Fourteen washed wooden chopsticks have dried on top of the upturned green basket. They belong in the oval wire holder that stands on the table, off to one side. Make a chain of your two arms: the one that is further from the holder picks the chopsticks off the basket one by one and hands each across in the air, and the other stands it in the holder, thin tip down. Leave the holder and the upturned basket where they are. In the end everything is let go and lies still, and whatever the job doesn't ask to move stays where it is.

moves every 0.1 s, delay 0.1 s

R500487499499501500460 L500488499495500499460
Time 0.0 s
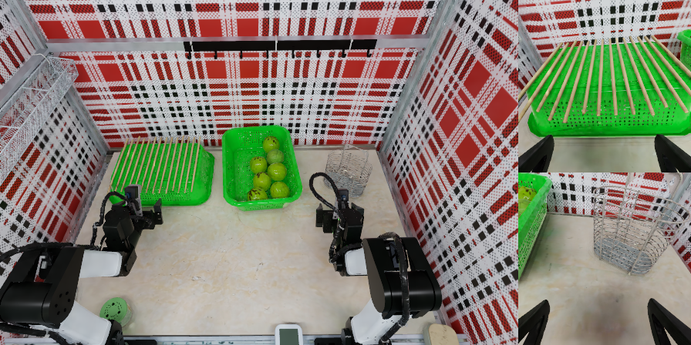C550 R558702385508536593599491495094 L404695386495528596600508503093

R500475499499501501460 L501476497491500499460
R501451498498503501460 L508456502484499498460
R501435499498504502476 L514445506478499497463
R501430496495505502485 L528461515469499496473
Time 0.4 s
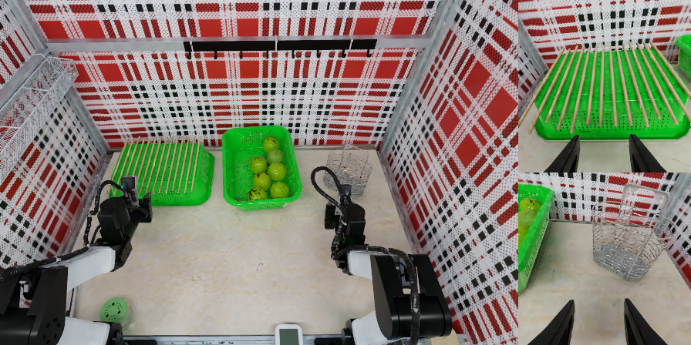C550 R558691385508534594599492495040 L405682388495532594600508503036

R500437492490506503500 L539486517460498496491
R499449498484508504500 L548514522457497497500
R497454504480510505500 L549529525457496498500
R493466520478513506500 L546530523461495499500
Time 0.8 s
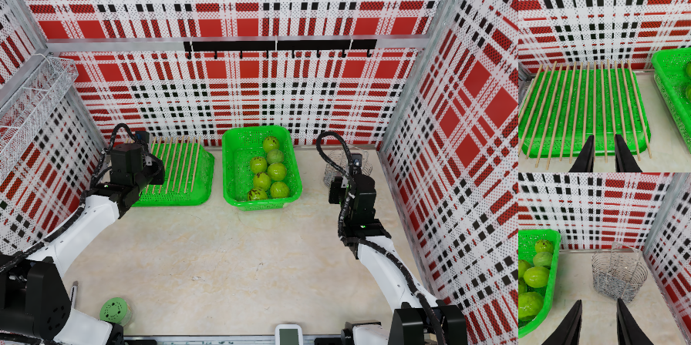C550 R557662388511532594599496490031 L421666402500554584600502498018

R491479532476516507500 L542520523466494499500
R492500533476516506500 L533511516472494500500
R496512526478515505500 L525508509476494501500
R502516507484512502500 L509512494481495502500
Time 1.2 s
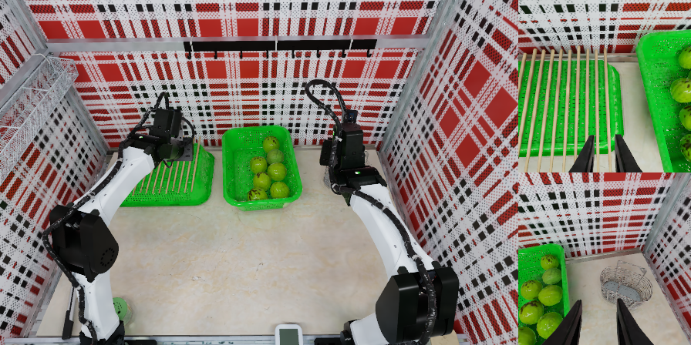C550 R552648402517546587598501480031 L438668417502574567600499499018

R505512497490508501500 L499515485486496503500
R505508492494505499500 L493515480489497503500
R503503495496504499500 L494509487493497502500
R503500497498503499500 L496505492496498502500
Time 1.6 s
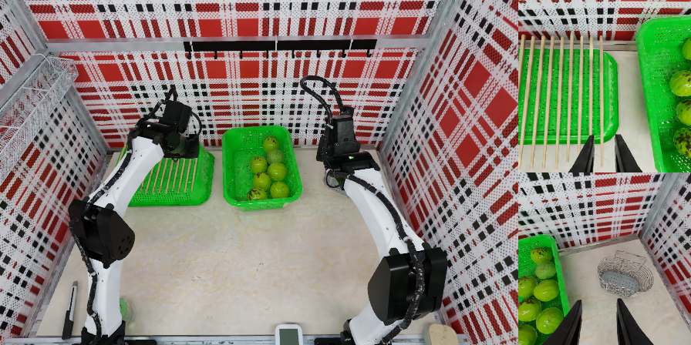C550 R552652403522555581597500474031 L440671416500581559600499501018

R502498498 L497504494497498501500
L497502496
L498500498
L499500499
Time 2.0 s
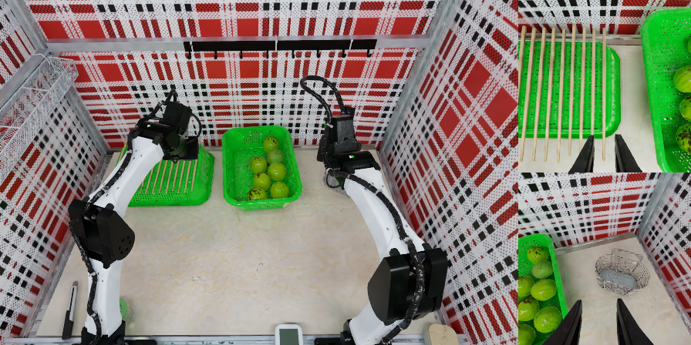C550 R553651402524556579596499472031 L439672415499583556600500503018

hold
hold
hold
hold
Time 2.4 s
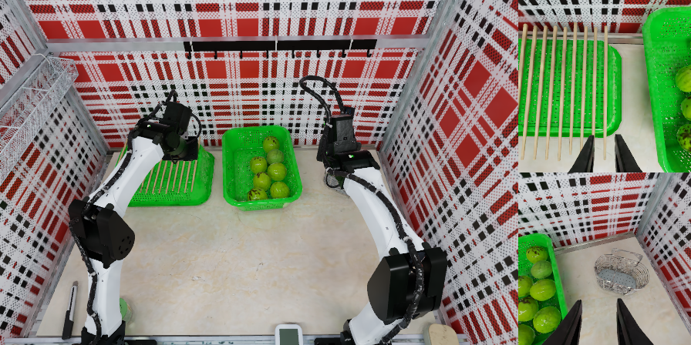C550 R553651402524556579596499471031 L439672414498583556600500503018

hold
R493498500499497503500 L500506505
R487497500499495506500 L500513509500500498500
R475496500497491511500 L499525517500500496500
R466497499495487515500 L499536525501500495500
R461498499493485517500 L500545530500501493500
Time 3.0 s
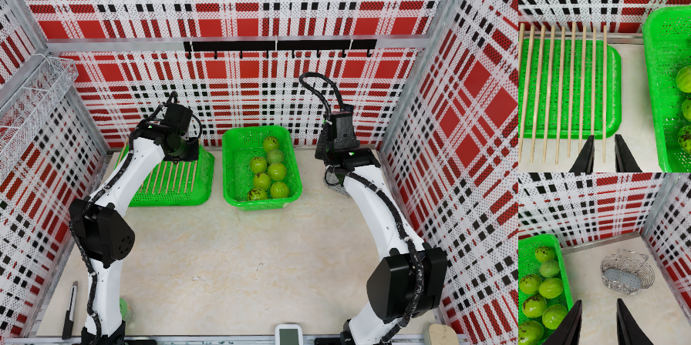C550 R550649403518557580597504475031 L439674416499583556600500503018

R459500497492484518500 L498549533500501492500
R463503495492485517500 L500541530501501492500
R467505494492487515500 L502532526502502493500
R477506494494491510500 L504518519503502494500
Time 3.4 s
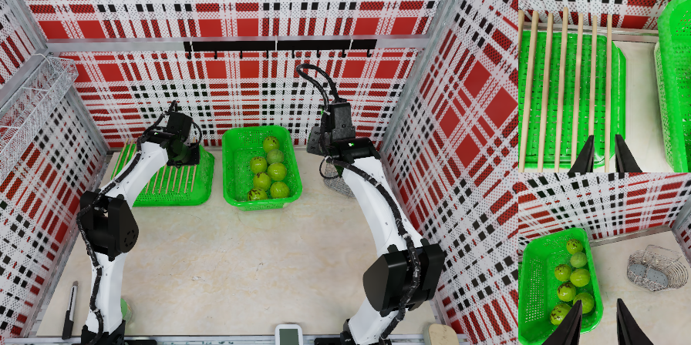C550 R540647403499562578598518487031 L437688423502584554600495504018

R485505496495494506500 L504510513503502496500
R491505496497496504500 L503506509502502497500
R494504498498497503500 L502506507501502497500
R496503498499497502500 L501507506
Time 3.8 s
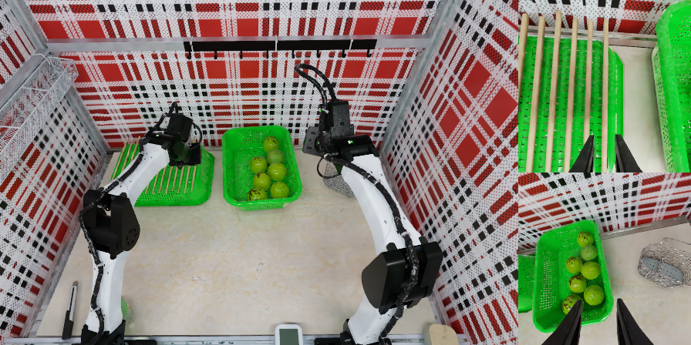C550 R536647403492565576597523491031 L438690425504583556600493504018

R496503498499497502500 L501507505
R498503498 L500508504
R499503499 L500508502
R501503499 L500505501
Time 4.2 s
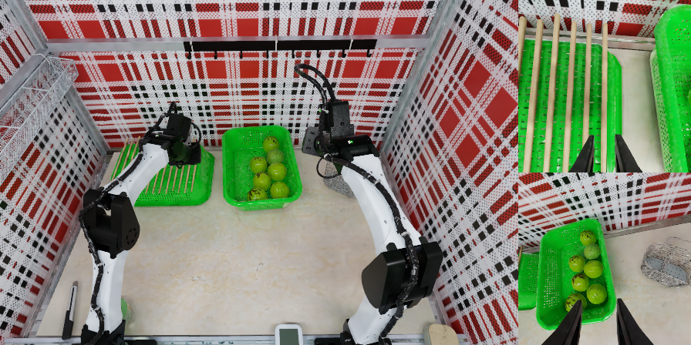C550 R535647402489565575597525493031 L438691427506582557599490503018

R501503499 L500502500
R501503499
L500498500
hold
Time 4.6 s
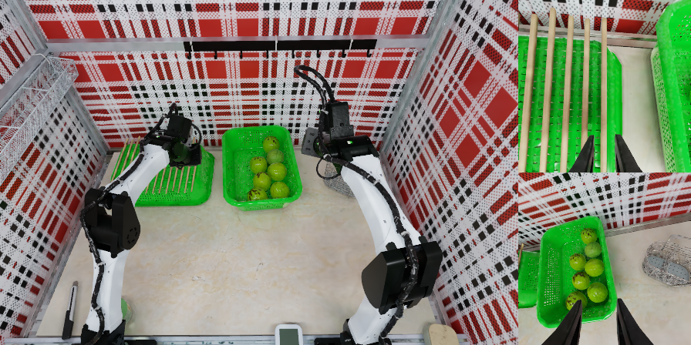C550 R534648402489566575597525493031 L438692427507582556599490502018

R501498500 L499498500
R501497500
R501498500
R500498500
R500498500
R500497500
R500497500 L499503504
R500498500 L499507509
R500498500 L499511512500499500500
R500498500 L501514514
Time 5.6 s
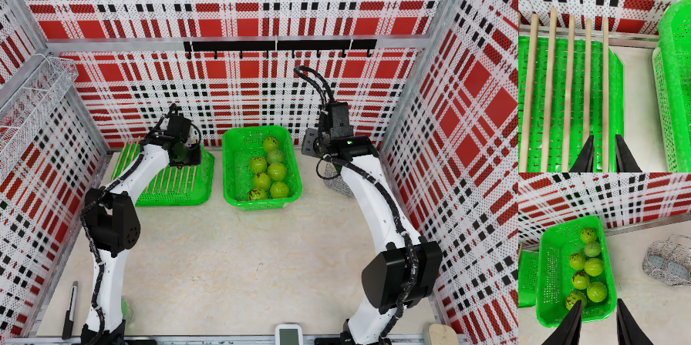C550 R534649402489566574597525493031 L438693427506583556600491503018

R500498500 L502512513
R500498500 L503509512
R500498500 L503504512
R500498500 L503501510
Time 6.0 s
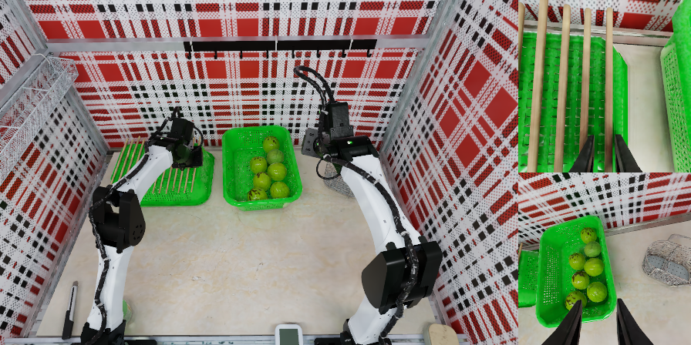C550 R534649402489566574597525493031 L438699430506584555600491503018

R500498500 L502502508
R500498500 L501502505
R500498500 L501502504
L501502503
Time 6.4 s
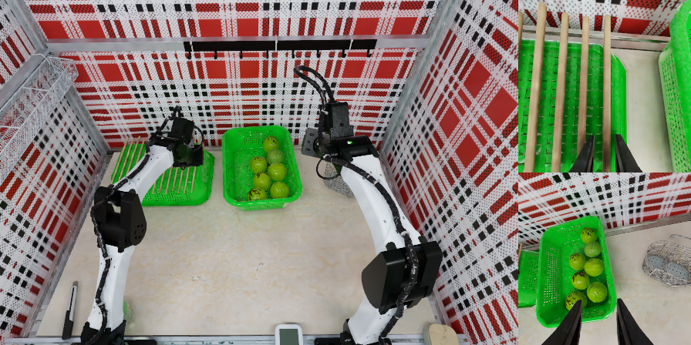C550 R534649402489566575597525493031 L438699432506583556600491503018

L501502503500500500483
L501502503500500500483
L501501502500500500495
hold
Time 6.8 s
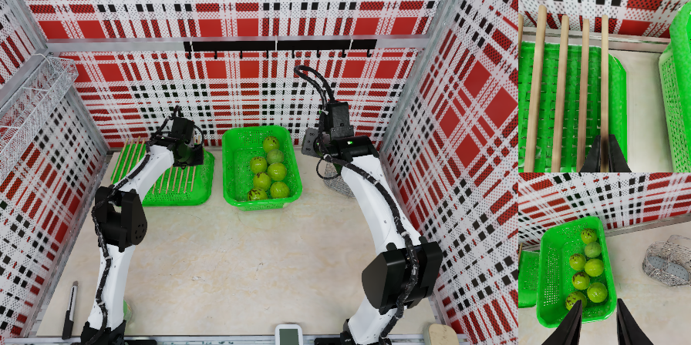C550 R534648402488565575597525493031 L438699432506582556600491503006

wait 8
R495499500499499502500 L500490498501500500496
R490498499498497504500 L500480498503500500496
R482496499497494508500 L505463490509503501496
R477495499496492511500 L509446483515506503496
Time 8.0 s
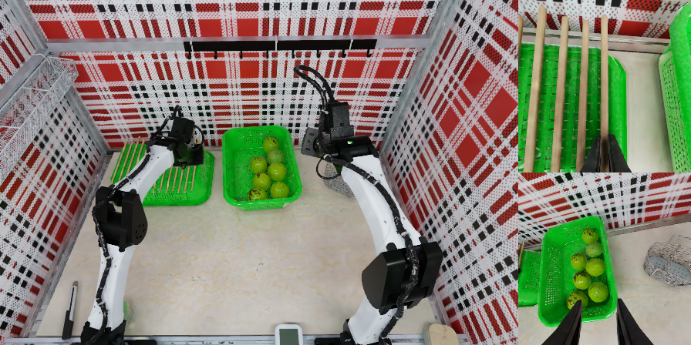C550 R533648402486565575596526495031 L438699433506582557600491503006

R469497499494490514500 L515439472521512505496
R464502499491488515500 L524431472528517505496
R459507499488486517500 L529430474533520505496
R456510498487485517500 L529432477535521504496
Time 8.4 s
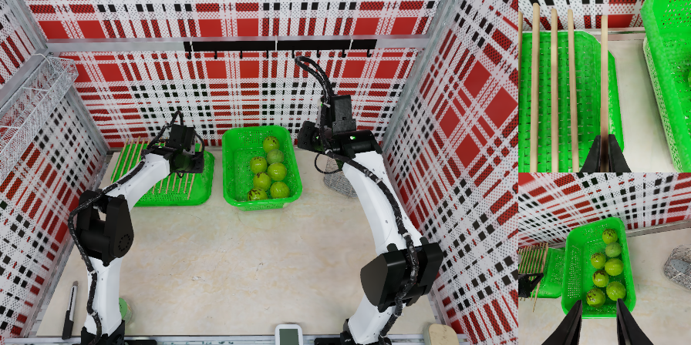C550 R526642402471562573593538504031 L442692420510578562599496490006

R455509496487484518500 L528436478535521505496
R455508494487484518500 L528437477535521505496
R455506494488484519500 L530436475535522504496
R455505494488484519500 L530435472535522504496
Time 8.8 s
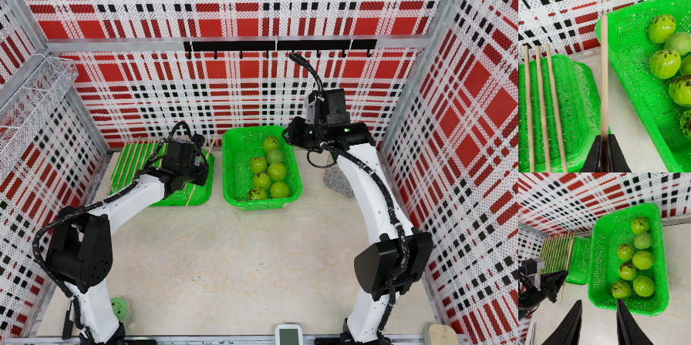C550 R515641401451560563584553514031 L450684410520563575595507468006

R455504495488484518500 L530435470534522503496
R455502496488484518500 L530435467534523503496
R458503496488485517500 L529439468532522502496
R462504495488486516500 L527442469530520502496
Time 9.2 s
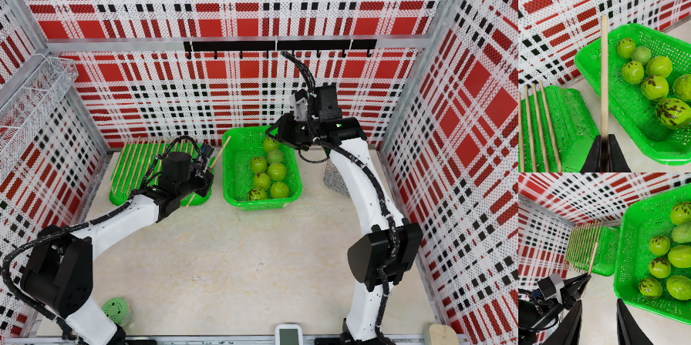C550 R503639401433554551571567522031 L459674399534547582585523452006

R468505496489488513500 L521449475526516501496
R472505498491490511500 L516455479522513500496
R480505499493493508500 L509463486517508498496
R486506500495496505500 L505469491513505497496
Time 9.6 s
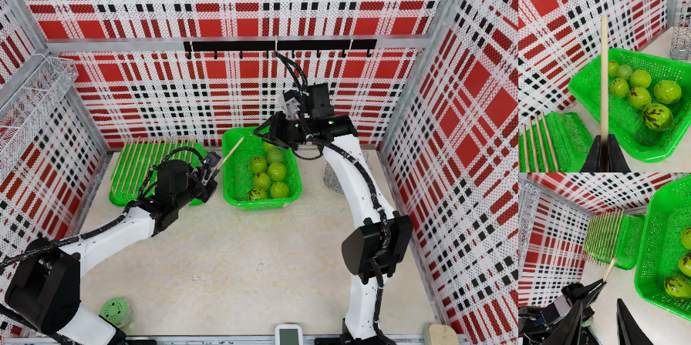C550 R495638399422549540560576525031 L465667393545534582575535444006

R491506502496498503500 L503473493510503497496
R492508503496498502500 L502475493508503497496
R493509502496498502500 L501476493508502496496
R493509502496498502500 L501476493507502496496
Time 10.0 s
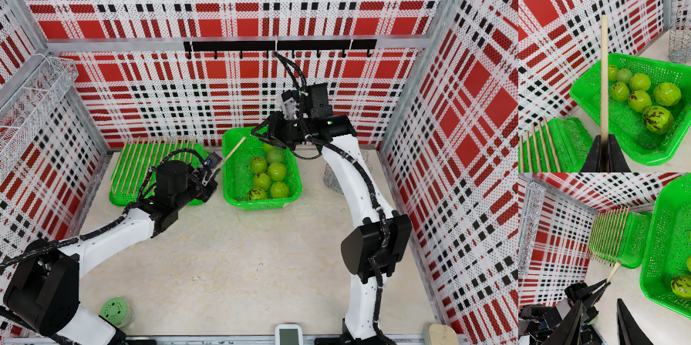C550 R494637399420547538558578525031 L466665393547532582574538444006

R494508503497499501500 L501478494507502496496
R496507502 L501484496505501497496
R498504502 L501494498
L500502499
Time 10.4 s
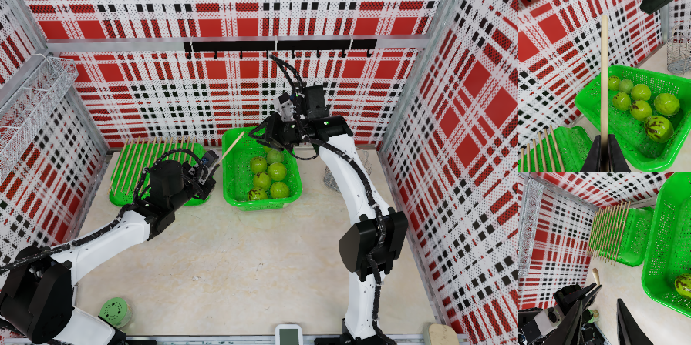C550 R492640399419547536557579523031 L466658391549524584574539445006

L500504500
L499503500
L500503500
L499503501
L500502501
L499502501
L499502501
L499502501
L500502501
R493501503 L499502501
R486503506 L499502501
R479506510 L499502501
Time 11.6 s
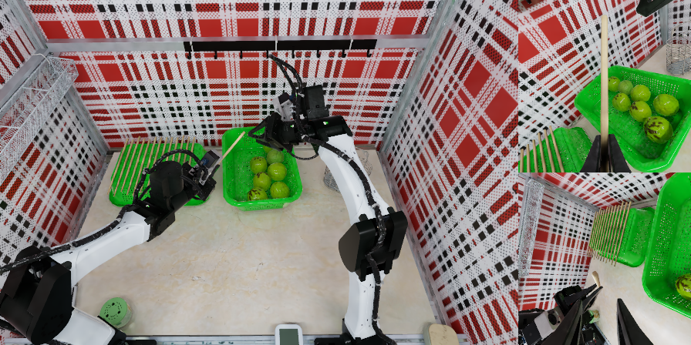C550 R491639400419547536556579523031 L466659391549524584574539445006

R476511512 L500502501
R480514513 L500502501
R483513513500503499500 L500502500
R489510512500504499500
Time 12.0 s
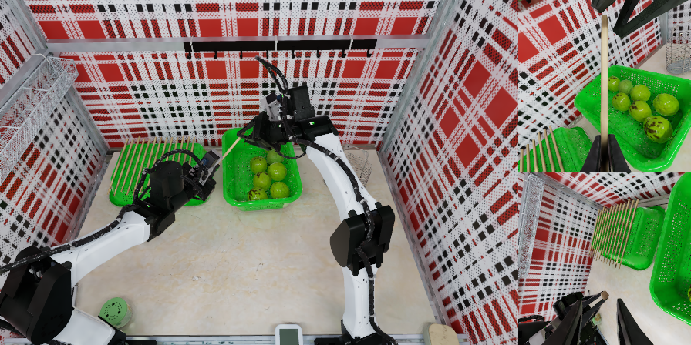C550 R484642402418546534555580524031 L466659391549524584574539445006

R492506510501503499500
R496503508501503499495
R498502507501503499495
R500502505
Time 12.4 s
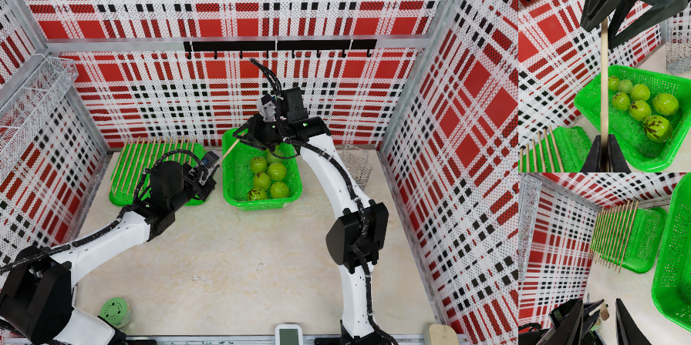C550 R481644403419546535556580524028 L466659391549524583574539445006

R500503504
R500503503
R500503503
R500503503500501499474
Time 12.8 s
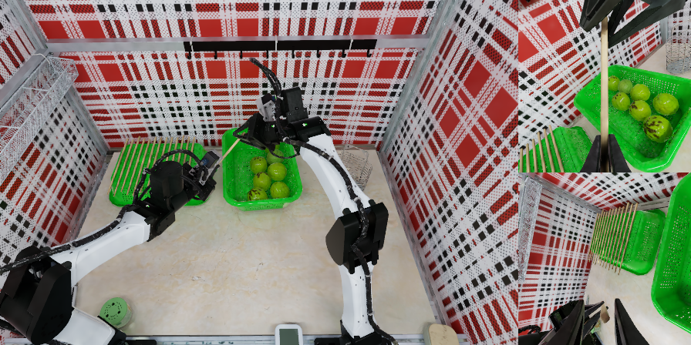C550 R481643404419546536556579524027 L466659391549524583574539445006

R500503502500501499474
R499502500500500500490
R499500499500499500493
R499500499500499500493
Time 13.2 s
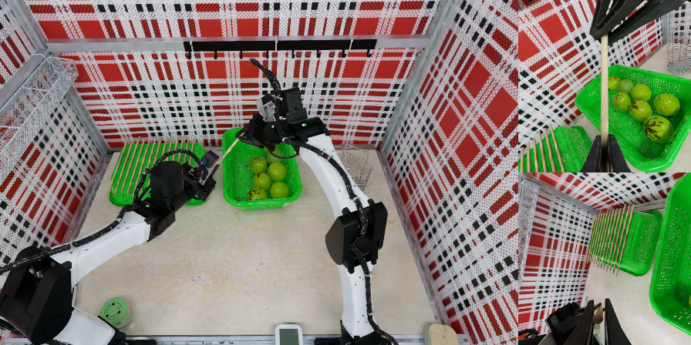C550 R481644405420547537557579523008 L466659391549524584574539446006

R499500499500499500493
L500501500500501501516
L500501500500501501516
L500500500500501500512
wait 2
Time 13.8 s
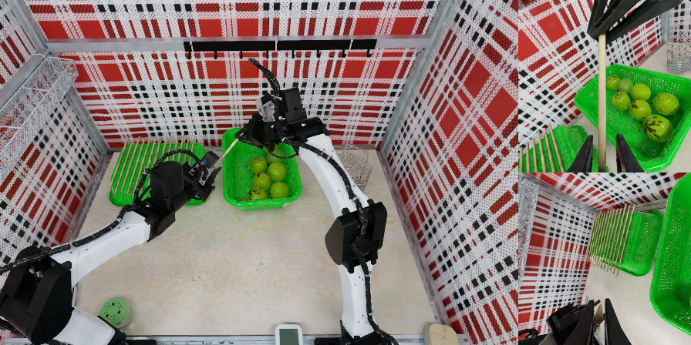C550 R481644405420547537557579523008 L466659391549525584574539445020

hold
R508498499501500499493 L495490493499498500500
R515496500502501497493 L491482485497497500500
R530491500505503494493 L483488495492490498500
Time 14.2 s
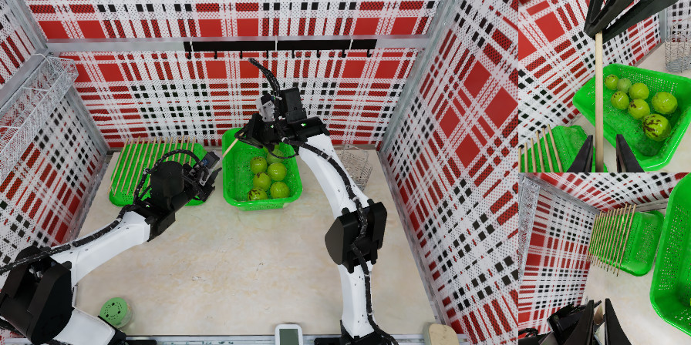C550 R481644405420547537557579524008 L466660390549527583573538444020

R542486498507505492493 L477490508488485496500
R561478498511508489493 L473501524484479495500
R574468495515509486493 L470515530480477495500
R581462491517509483493 L466529533476475496500
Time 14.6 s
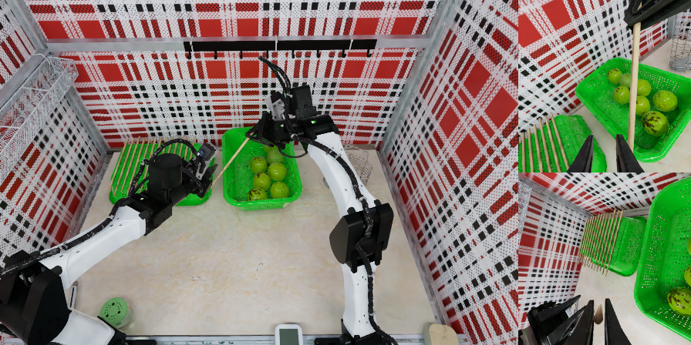C550 R491643406424551542563573526008 L463657392542534584580530448020

R582464490518509482493 L465534531475474496500
R582469491517509481493 L466530530476474496500
R581472491517509480493 L466526529477474495500
R581474492517509480493 L466526528477474495500
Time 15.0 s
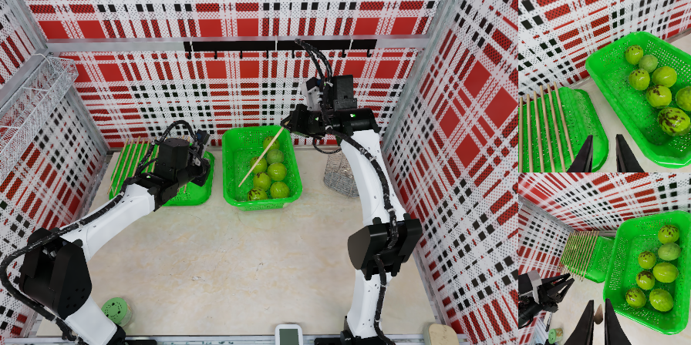C550 R516634407437552557576558531008 L455666404525553581591517461020

R581474493517509480493 L465528526476474496500
R581475493518509480493 L466530524476475496500
R580476494518509479493 L466531522475475497500
R578479495518509479493 L466533518477477498500
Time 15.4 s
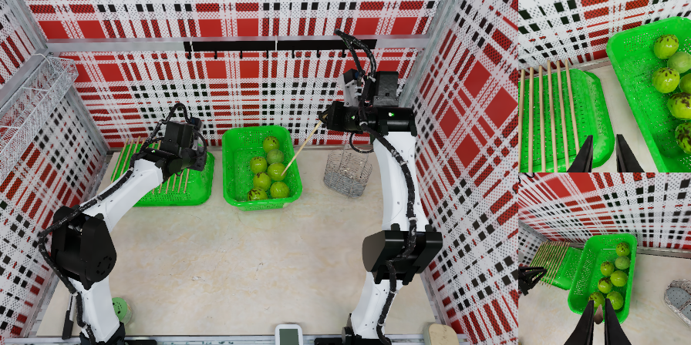C550 R542629408452552571587539530008 L447673416511568573598505480020

R576483498518508479493 L466535515479480499500
R568487500516507481493 L467539510483484500500
R560488501515507483493 L468539510487488501500
R544487500513505487493 L473534508491492501500
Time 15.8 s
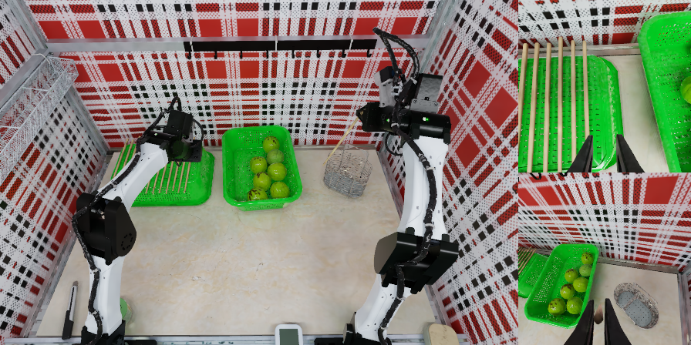C550 R566627409468548582595519526008 L439683424502579561600500496020

R532486498512503489493 L479527509495494500500
R518484496510502492493 L488514506498496500500
R509484494507501495493 L494504504
R503485492505501497493 L497498503
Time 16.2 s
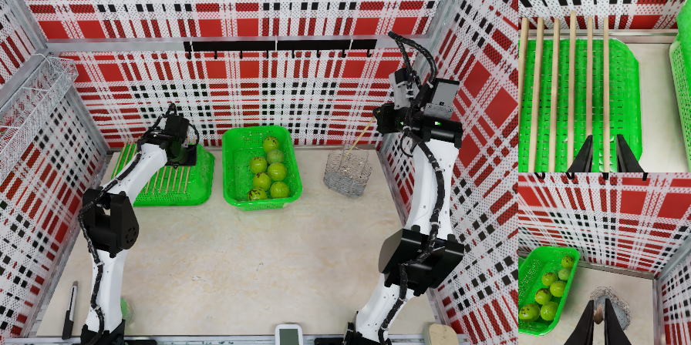C550 R575627412475545586597508524008 L433692426498583555600501501020

R502485491505501498493 L498498503
R502485491504501498493 L498498503
R502486491504501499493 L498498503
R502488492503501499493 L498498503
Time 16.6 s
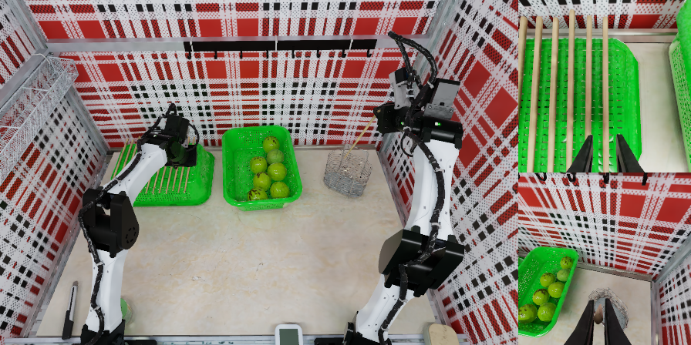C550 R575626411475543587597506525008 L433692426499583555600501501020

R502493494 L498498503
R502499498 L498500502
R501505501 L497501501
R501506502 L497502500
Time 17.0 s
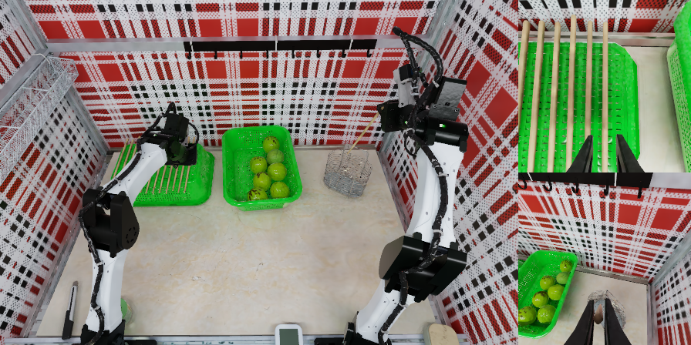C550 R576622409476541588597504524008 L433691427499583556600500502020

R501505502 L497501500
R500504502 L498501500
R500504502 L498501500
R500504502
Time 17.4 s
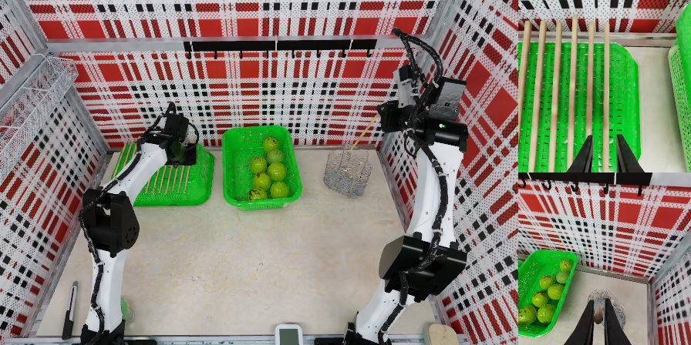C550 R576622409476541588597504524008 L433691427498583556600501503020

R500504502
R500503502
R500504502
R501503502
R500514505499500501493 L501507502
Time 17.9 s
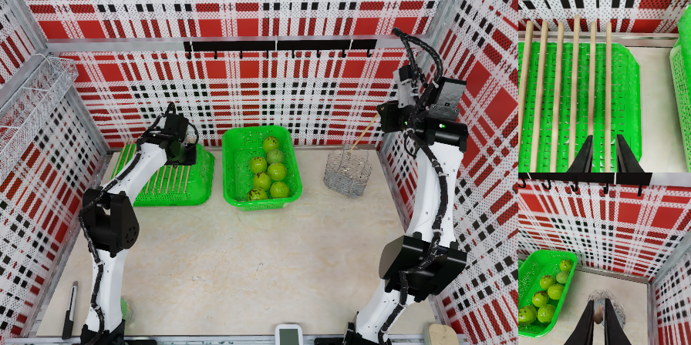C550 R576623409476541588597505524008 L432691427498583556600501503020

R500524509499500502493 L502512505
R500538514498500504493 L502516507
R498540516500500504493 L503518508
R498538519502500504493 L503514509
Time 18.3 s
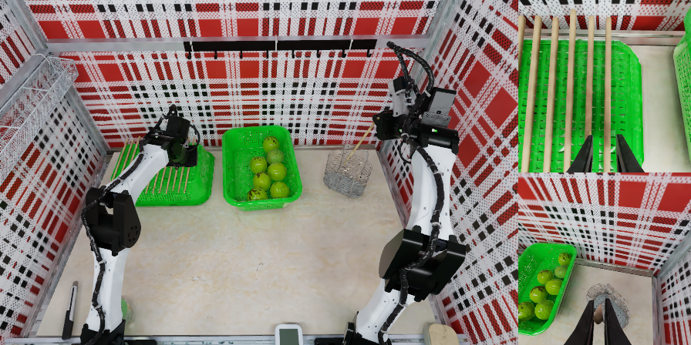C550 R576635412475546585597509524008 L432695428497583555600501503020

R498537521502500505493 L503509510
R498532521503500505493 L503504510
R497531521502499505493 L502504508
R495529518501499504493 L502504504
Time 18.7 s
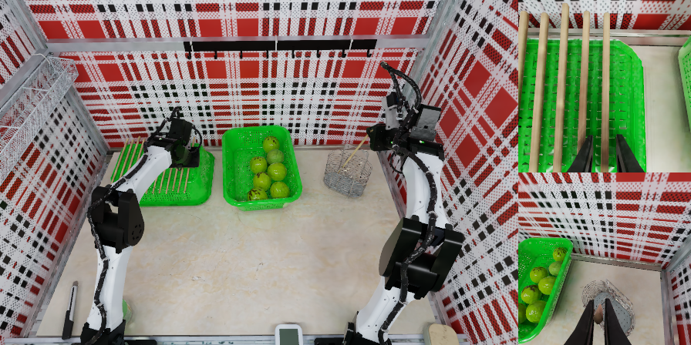C550 R577650416473547584596514523008 L433699431498583556600501503020

R495524517501499504493 L501504501
R494519514501499503493 L501504500
R493517512501499503493 L500504499
R493510508501499502523 L501504499499501500480
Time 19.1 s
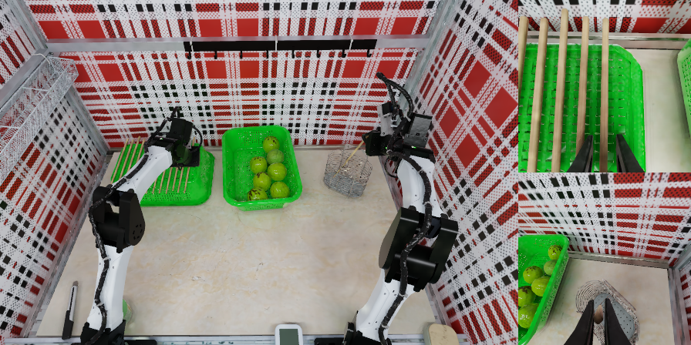C550 R578660421472548583596517522008 L433699432498582557600501503020

R493505505501499502523 L501504499499501500480
R494500504502499502518 L501504499498501500494
R494499503 L501504499
R494501502 L501504499
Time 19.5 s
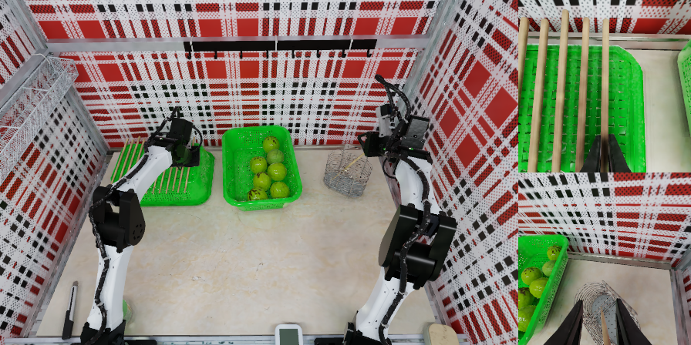C550 R577661422471547584596518523029 L433699432498582557600501503006

R494502501 L500504497
R495487499 L500493496500501500496
R497470496499499501500 L501483495502501500496
R478462490495497505500 L506466488507504501496
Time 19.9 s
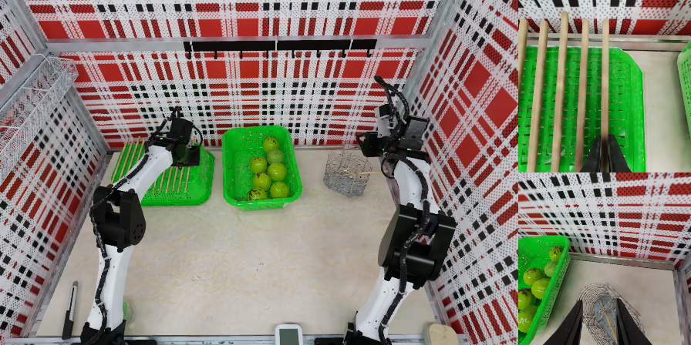C550 R576661422470546583595519523030 L433699432498582557600501503006

R457461485492494509500 L511449481513508501496
R435476478486492513500 L520441471519514503496
R424484473483490516500 L529433470525519503496
R424481470483491516500 L539428474531523502496
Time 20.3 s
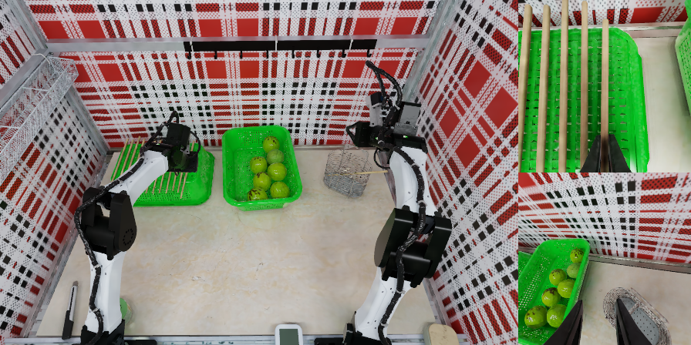C550 R563653421461549578592528528030 L434697423499581558600504496006

R428474469484493516500 L541427478534524501496
R430470469485494516500 L540429479535524500496
R431470469485494516500 L539431477534524500496
R431472469485493516500 L539431475534524500496
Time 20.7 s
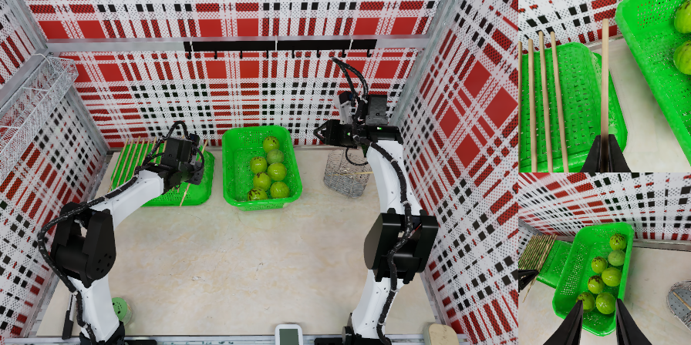C550 R537650414445554564582547531030 L444687412511568572596511475006

R432474470484493516500 L540430473534525500496
R432477472484493517500 L540430470534525500496
R431482474482493517500 L539431468534525500496
R437489478482494515500 L537434469532523500496
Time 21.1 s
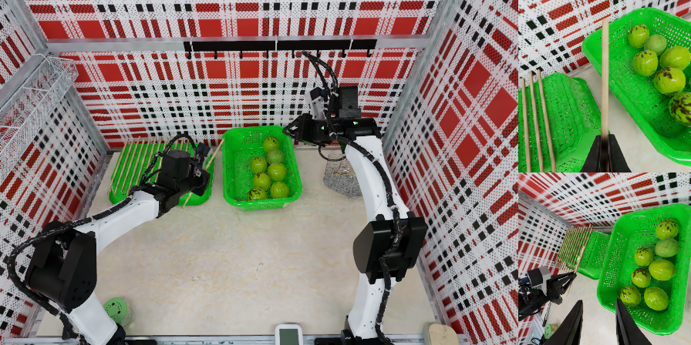C550 R513642406431551551570563532030 L455678402528552581587522456006

R442491482482495514500 L534437470530522499496
R458492486486497510500 L527443476526518498496
R470491489489498508500 L521449480522514497496
R486492493493500505500 L514456486518509497496
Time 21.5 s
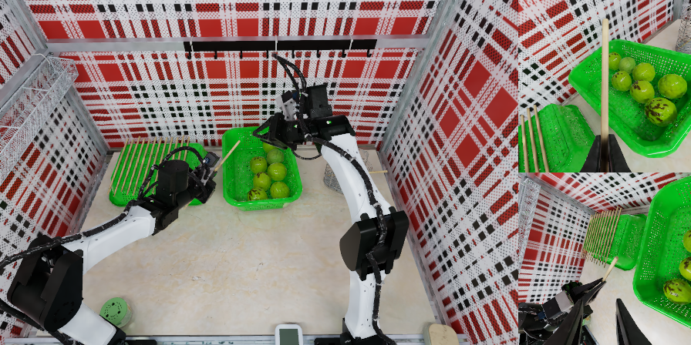C550 R494640401421548538559576527030 L463670394543538582577533445006

R496493496496501503500 L509462490514506496496
R501495498 L505466492511504496496
R502495498 L503469492510503496496
R502495499 L503470492509503496496
